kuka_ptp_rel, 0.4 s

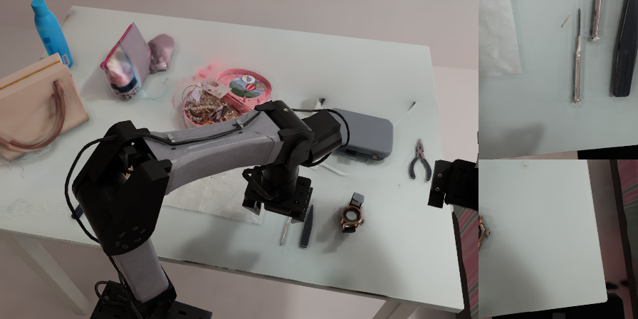R joints -1 70 79 -77 1 0, 255 -229 235, 37 -1 -93, -1 -100 1, 92. L joints -39 90 70 -68 1 -39, 219 57 107, 2 -2 -100, 0 -100 2, 62. Camera -188 -3 843, 55 18 -81, 30 -95 -1

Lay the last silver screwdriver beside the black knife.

R: GRIP(91.9)
L: PTP_REL {A1 0.15, A2 -2.52, A3 0.76, A4 -3.36, A5 0.37, A6 0.02}
L: GRIP(92.0)
